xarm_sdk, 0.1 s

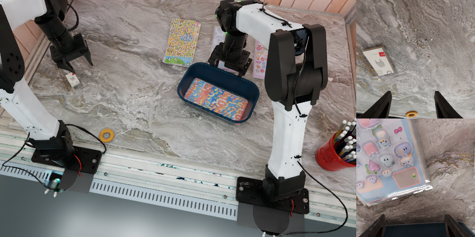R 377 -136 36, 0 -5 -100, -30 -95 5, 79. L 283 337 73, -4 -18 -98, 57 -81 12, 58. Camera -145 -60 725, 42 8 -91, 18 -98 0
right.set_servo_cartesian([377.0, -136.3, 36.3, 177.1, -0.7, -17.4])
right.set_gripper_position(732)
left.set_servo_cartesian([283.2, 336.9, 72.7, 172.9, 7.6, 33.9])
left.set_gripper_position(542)

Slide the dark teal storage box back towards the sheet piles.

right.set_servo_cartesian([375.1, -130.7, 46.7, 179.0, -3.1, -18.0])
right.set_gripper_position(742)
left.set_servo_cartesian([267.9, 365.2, 68.3, 177.9, 9.2, 41.6])
left.set_gripper_position(524)
